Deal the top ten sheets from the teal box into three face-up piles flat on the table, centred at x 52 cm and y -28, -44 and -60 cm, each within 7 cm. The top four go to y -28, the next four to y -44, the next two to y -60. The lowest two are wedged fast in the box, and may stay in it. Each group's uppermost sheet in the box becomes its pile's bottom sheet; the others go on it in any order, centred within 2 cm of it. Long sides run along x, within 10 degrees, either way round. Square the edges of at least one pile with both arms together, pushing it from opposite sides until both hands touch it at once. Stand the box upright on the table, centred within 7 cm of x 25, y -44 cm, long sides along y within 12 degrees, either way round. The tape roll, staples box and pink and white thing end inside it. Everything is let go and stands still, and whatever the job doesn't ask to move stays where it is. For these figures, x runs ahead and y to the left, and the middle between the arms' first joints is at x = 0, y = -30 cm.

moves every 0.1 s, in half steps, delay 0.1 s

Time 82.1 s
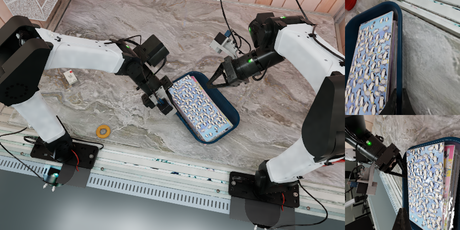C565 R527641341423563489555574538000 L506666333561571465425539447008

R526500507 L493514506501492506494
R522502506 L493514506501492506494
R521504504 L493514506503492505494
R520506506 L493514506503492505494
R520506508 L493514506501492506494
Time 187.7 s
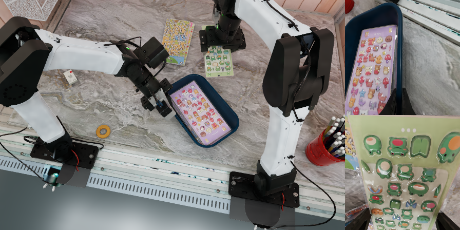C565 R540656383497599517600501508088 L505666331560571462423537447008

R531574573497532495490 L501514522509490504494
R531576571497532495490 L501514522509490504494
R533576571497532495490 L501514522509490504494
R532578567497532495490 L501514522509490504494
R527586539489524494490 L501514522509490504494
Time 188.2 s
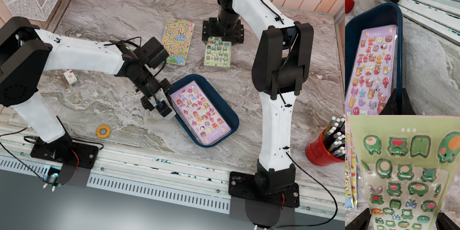C565 R544664400500598521600502491088 L505666331560571462423537447008

R520594510479516496490 L501514522509490504494
R514592487473510495490 L501514522509490504494
R510586480471506496490 L501514522509490504494
R507574476475506497490 L501514522509490504494
R507564474479506498490 L501514522509490504494
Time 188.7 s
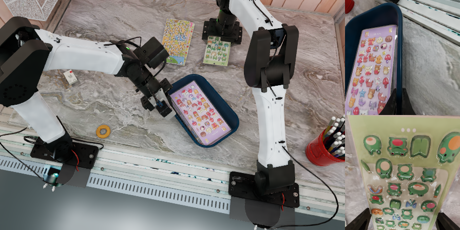C565 R546674406502599517599501485088 L505666331560571462423537447008

R508556472481504498514 L501514522507490505494
R507552474483504497500 L501514522509490504494
R509552474483504497500 L501514522509490504494
R507552474483504497500 L501514522509490504494
R509552474483504497500 L501514522509490504494
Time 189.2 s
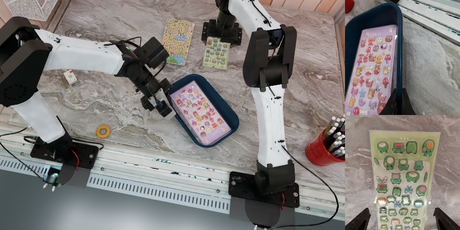C565 R546675406501599516599501484090 L505666331560571462423537447008

R509552474483504497500 L501514522509490504494
R509546474483504497500 L501514522509490504494
R507540474483504497500 L501514522509490504494
R506516468489504496500 L501514522509490504494
R505492464497504495500 L501514522509490504494
R494466432495494495500 L501514522509490504494
R484432413497482495500 L501514522509490504494
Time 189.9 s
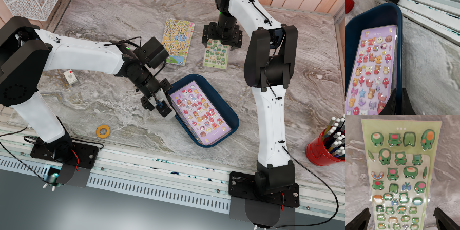C565 R547675401502599512599500484090 L505666331560571462423537447008

R474412403499472496500 L501514522509490504494
R464414395497464496500 L501514522509490504494
R466444393493464497500 L501514522509490504494
R472470395487466497500 L501514522509490504494
R479488400483470495500 L501514522509490504494
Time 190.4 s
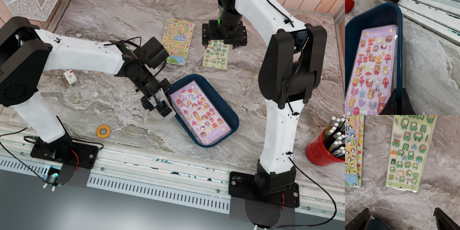C565 R542656387499598518600501500090 L505666331560571462423537447008

R477504401481470498500 L501514522509490504494
R476512395482468500500 L501514522509490504494
R473516389482466500500 L501514522509490504494
R472514392484466501500 L501514522509490504494
R470514396486466503500 L501514522507490505494
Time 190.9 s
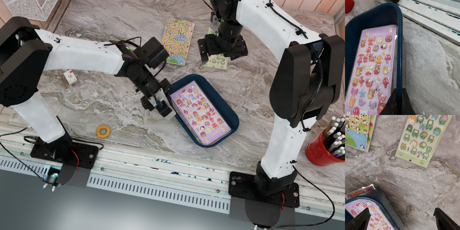C565 R537653368496599511598502521090 L505666331560571462423537447008

R471516398486466503500 L501514522509490504494
R471516400486466503500 L501514522509490504494
R471516400486468503500 L501514522509490504494
R474516405484470503500 L501514522509490504494
R483516426486478501500 L501514522509490504494
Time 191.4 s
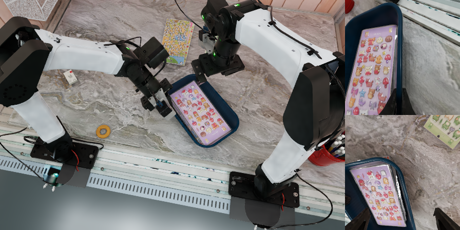C565 R532652352492599506592505539090 L505666331560571462423537447008

R487518435486480501500 L501514522509490504494
R493522434485482499500 L501514522509490504494
R493522434485482499500 L501514522509490504494
R494518440487484499500 L501514522509490504494
R495516448487488499500 L501514522509490504494
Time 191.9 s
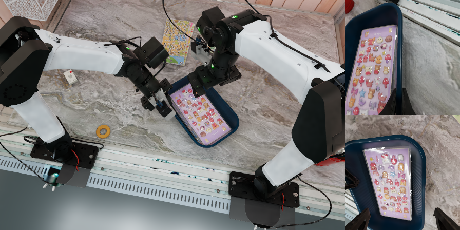C565 R528652342488599503586509550090 L505666331560571462423537447008

R498518451487490497500 L501514522509490504494
R499520453487490497500 L501514522509490504494
R501520453487492495500 L501514522509490504494
R501520453487492495500 L501514522509490504494
R501520455487492495500 L501514522509490504494
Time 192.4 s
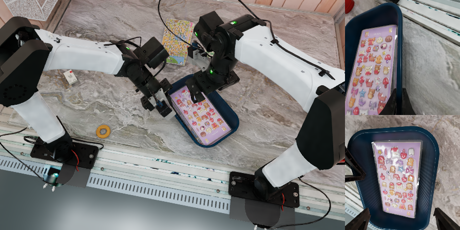C565 R527652339487599502584510554090 L505666331560571462423537447008

R504520460487494495500 L501514522509490504494
R507520466487496495500 L501514522509490504494
R508520470487496495500 L501514522509490504494
R508520470487496495500 L501514522509490504494
R508520470487498495500 L501514522509490504494
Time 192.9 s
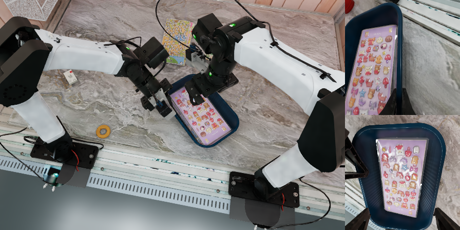C565 R526651337486599502583510555090 L505666331560571462423537447008

R508520470487498495500 L501514522509490504494
R508520470487498495500 L501514522509490504494
R510520469487498495500 L501514522509490504494
R510520471487498495500 L501514522509490504494
R510520471487498495500 L501514522509490504494
R510520471489498494500 L501514522509490504494
R510520471488498492500 L501514522509490504494
R510520471488498492500 L501514522509490504494
R511520473488498492500 L501514522509490504494
R511520473488498492500 L501514522509490504494
R511520473488498492500 L501514522509490504494
R511520473488498492500 L501514522509490504494
R509520474489498494500 L501514522509490504494
R508518478489500494500 L501514522509490504494
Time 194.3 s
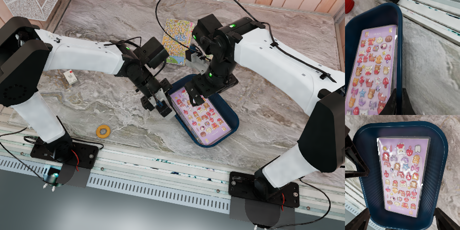C565 R526652336487599500582511556090 L505666331560571462423537447008

R505512483491500496500 L501514522509490504494
R504510489493500497500 L501514522509490504494
R502508489 L501514522509490504494
R502508489 L501514522509490504494
R502508491 L501514522509490504494
R502508491 L501514522509490504494
R506534499491498496481 L501514522509490504494
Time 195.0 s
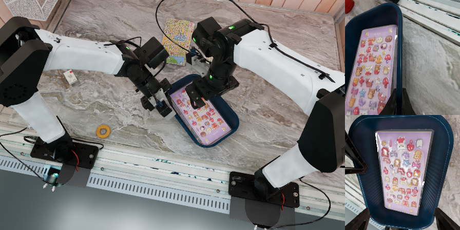C565 R527653335488599499582511556090 L505666331560571462423537447008

R511556504487498495481 L501514522509490504494
R513570505485496495489 L501514522509490504494
R510564508485498495500 L501514522509490504494
R508554509491498498492 L501514522509490504494
R504544507496500501492 L501514522509490504494
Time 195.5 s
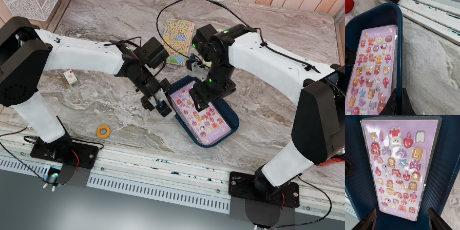C565 R529661335491599493581512557068 L505666331560571462423537447008

R505544503 L501514522509490504494
R505542503 L501514522509490504494
R503540504 L501514522509490504494
R503532504 L501514522509490504494
R502532500494500499500 L501514522509490504494
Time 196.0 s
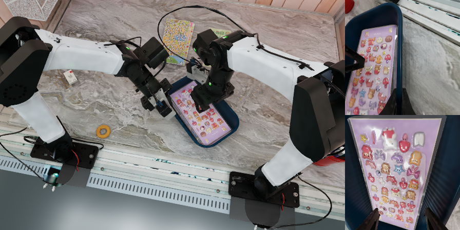C565 R529665336490599493581512557064 L505666331560571462423537447008

R502532500494500499500 L501514522509490504494
R504536497494502499500 L501514522509490504494
R503536495492502500500 L501514522509490504494
R504530497494502499500 L501514522509490504494
R504524497494502499500 L501514522509490504494
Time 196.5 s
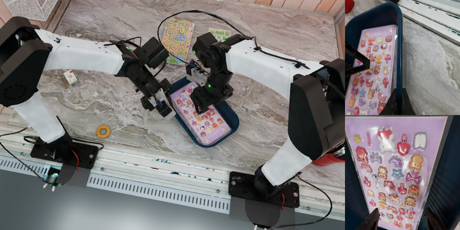C565 R529668336490599493581512557064 L505666331560571462423537447008

R504520497494502499500 L501514522509490504494
R505518495493502497500 L501514524509490504494
R505518495491502498500 L501514522509490504494
R505518495491502498500 L501514522509490504494
R505518495493502497500 L501514522509490504494
R505518497494502499500 L501514522509490504494
R504516497494502499500 L501514522509490504494
R505516497494502499500 L501514522509490504494
R505516495493502497500 L501514522509490504494
R505516495493502497500 L501514522509490504494
R505516495493502497500 L501514522509490504494
R505516495494502499500 L501514522509490504494
R505516495494502499500 L501514522509490504494
R503516495494502499500 L501514522509490504494
R503516495494502499500 L501514522509490504494
R503514495494500499500 L501514522509490504494
R503514495494500499500 L501514522509490504494
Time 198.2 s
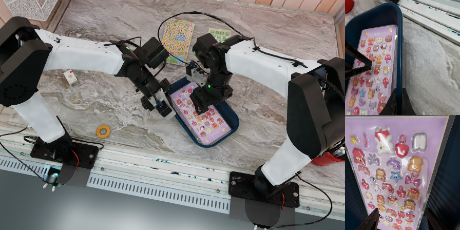C565 R529669336490599493581512557064 L505666331560571462423537447008

R503514495 L501514522509490504494
R504512497 L501514522509490504494
R504512497 L501514522509490504494
R504512497 L501514522509490504494
R504512497 L501514522509490504494
R502512498 L501514522509490504494
R502510498 L501514522509490504494
R502508498 L501514522509490504494
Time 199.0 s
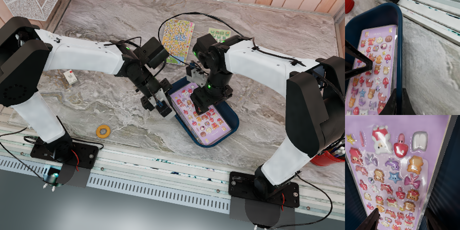C565 R529669336490599492581513557064 L505666331560571462423537447008

R502508498 L501514522509490504494
R502508498 L501514522509490504494
R502506498 L501514522509490504494
R502504498 L501514522509490504494
L501514522509490504494
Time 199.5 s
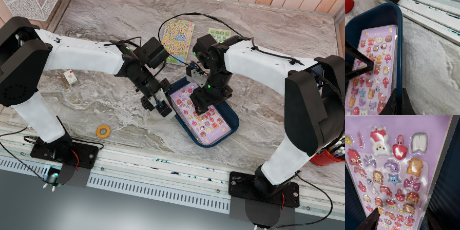C565 R529670336490599491581513557064 L505666331560571462423537447008

L501514522509490504494
L501514522509490504494
R494498493498502509500 L501514522509490504494
R490496490494502520500 L501514522509490504494
R488488490490504533492 L501514522509490504494
R487474495489504545492 L501514522509490504494
R483464497490504551489 L501514522509490504494
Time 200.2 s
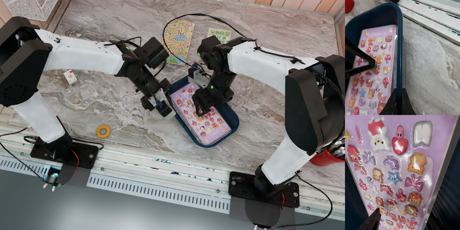C565 R529671335481597486581524554059 L505666331560571462424537447008

R481458498493504555493 L501514522509490504494
R478456494497504554490 L499514523509490504494
R474454493499506553494 L501514522509490504494
R469452488502508551491 L501514522507490505494
R462450485502508551493 L501514522509490504494
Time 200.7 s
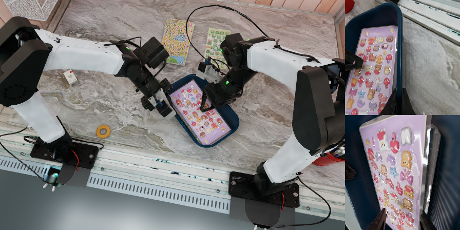C565 R529667335452586484574550545042 L505666331560571463424537447008

R460448484506510548489 L501514522509490504494
R462450492509512543492 L501514522509490504494
R464454495512514536490 L501514522509490504494
R465458499512516530493 L499514523509490504494
R472464502510512520492 L499514523509490504494
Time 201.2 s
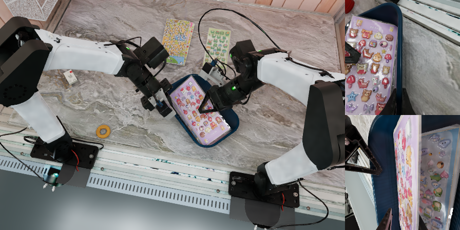C565 R524662331434574489565564541025 L505666331560571463424537447008

R476468505509508514500 L501514522509490504494
R481472508506504511500 L501514522509490504494
R484478503506500509500 L501514522509490504494
R486480501504500507500 L501514522509490504494
R488482500503498505500 L499514523509490504494
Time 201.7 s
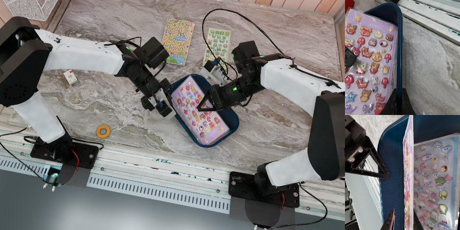C565 R523661332431572494564566539021 L505666331560571463424537447008

R488482500503498505500 L501514522509490504494
R487482499505498505500 L501514522509490504494
R487482499505498505500 L501514522509490504494
R488482500505498505500 L501514522509490504494
R488482500505498505500 L501514522509490504494
R488482500505498505500 L501514522509490504494
R488482500505498505500 L501514522509490504494
R488482500505498505500 L501514522509490504494
R488482500505498505500 L499514523509490504494
R490482502505500505500 L499514523509490504494
R495486503503500505500 L501514522509490504494
R496490503 L501514522509490504494
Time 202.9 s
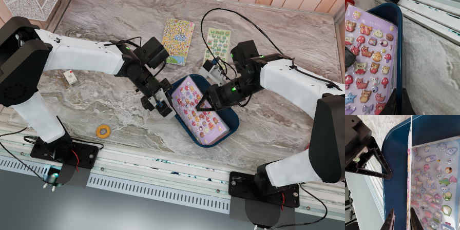C565 R522659332430571494563566540021 L505666331560571463424537447008

R498496502 L501514522509490504494
R498496502 L501514522509490504494
R498496502 L501514522509490504494
R498496502 L499514523509490504494
R498496502 L501514522509490504494
R498496502 L501514522509490504494
R498498502 L501514522509490504494
R499498504 L499514523509490504494
R500498502 L501514522509490504494
R505502505502500500488 L499514523507490505494
R510506510504500497488 L499514523509490504494
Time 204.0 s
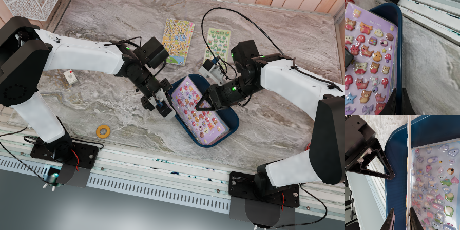C565 R522659332429570494562567540015 L505666331560571463424537447008

R512508510504500497485 L501514522509490504494
R512510510504500497491 L501514522509490504494
R507498507 L501514522509490504494
R505490503 L501514522509490504494
R512462510 L501514522509490504494
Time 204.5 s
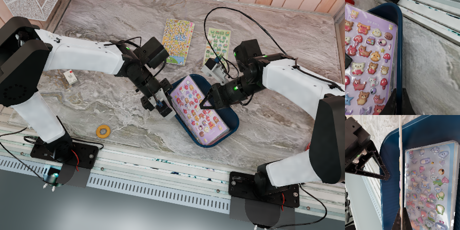C565 R524659333430571496564565542001 L505666331560571463424537447008

R517436513495498505500 L499514523509490504494
R526426517493498507499 L499514523507490505494
R531432510489498508499 L498514521507492505494
R531446500480496512499 L498514521507492505494
R530452496477496515499 L498514521509492504494
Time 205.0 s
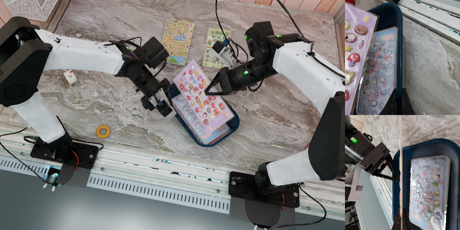C565 R528645339427568498561567542001 L506666331560571463424537447008

R519470492480494514499 L498514521507492505494
R509484486486494509499 L498514521507492505494
R503496483489494506499 L498514521507492505494
R502500489491498504499 L498514521507492505494
R503502495492498502499 L498514521507492505494
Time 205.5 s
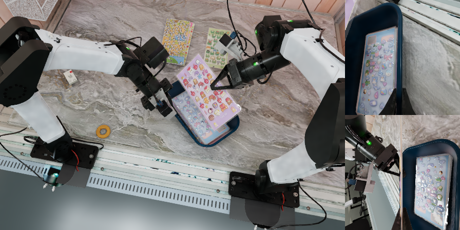C565 R529641339423563493556573539001 L506666331560571463424537447008

R504502497494500501499 L498514521509492504494
R504502499 L498514521509492504494
R504502499 L498514521507492505494
R504502499 L498514521507492505494
R504502499 L498514521507492505494
R504502499 L498514521509492504494
R504502499 L498514521507492505494
R504502499 L498514521507492505494
L498514521507492505494
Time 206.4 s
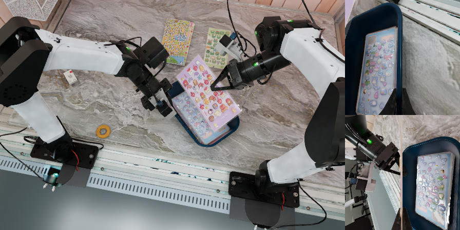C565 R530641338423563491556574537001 L506666331560571463424537447008

L498514521507492505494
L498514521507492505494
L498514521509492504494
L498514521507492505494
L498514521507492505494
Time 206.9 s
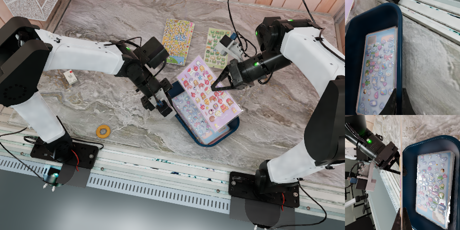C565 R530641338423563491556574537001 L506666331560571463424537447008

R508506531499508504499 L498514521509492504494
R516510560498516509499 L498514521509492504494
R523514583497522513499 L498514521507492505494
R525514591497526515499 L498514521507492505494
R523510591499526515499 L498514521507492505494
R521508592499528516499 L498514521509492504494
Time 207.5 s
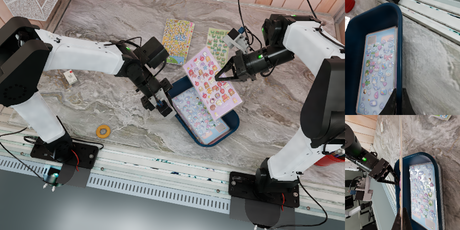C565 R534644350419558497555579528001 L506666331560571463424537447008

R521508594499528516499 L498514521507492505494
R522508596499528516499 L498514521507492505494
R522508598499528516499 L498514521507492505494
R522514598499528516499 L498514521509492504494
R522520596499528516499 L498514521507492505494
